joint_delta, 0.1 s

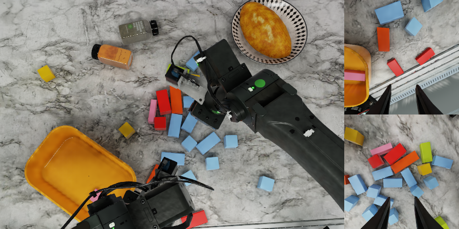R joints 31 102 81 -49 -6 -26, 341 -79 110, 24 26 -94, 84 -53 7, 39. L joints -65 85 67 -62 5 -39, 105 36 114, -1 -17 -99, -45 -88 16, 41. Camera 152 -3 749, 25 -1 -97, -6 -100 0

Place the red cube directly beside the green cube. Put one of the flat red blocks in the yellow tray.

R552569575443478419499 L460544527543473606501
